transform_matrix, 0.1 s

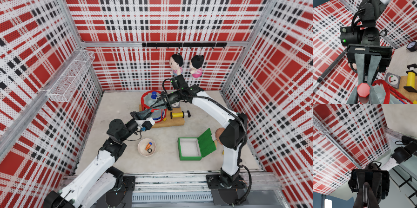R 291 97 321, -31 91 -26, -44 -38 -81, 7. L 252 106 337, 63 -76 16, -39 -49 -78, 16. Camera -140 91 837, 66 -2 -75, -2 -100 1
right matrix: 0.839 -0.443 -0.315 0.291 0.139 -0.384 0.913 0.097 -0.525 -0.810 -0.260 0.321; gripper: 0.007
left matrix: -0.671 -0.394 0.628 0.252 -0.425 -0.490 -0.761 0.106 0.608 -0.777 0.161 0.337; gripper: 0.016

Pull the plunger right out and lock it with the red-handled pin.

right matrix: 0.838 -0.444 -0.316 0.291 0.141 -0.385 0.912 0.096 -0.526 -0.809 -0.260 0.322; gripper: 0.026
left matrix: -0.665 -0.401 0.630 0.252 -0.425 -0.490 -0.761 0.106 0.614 -0.774 0.155 0.335; gripper: 0.005
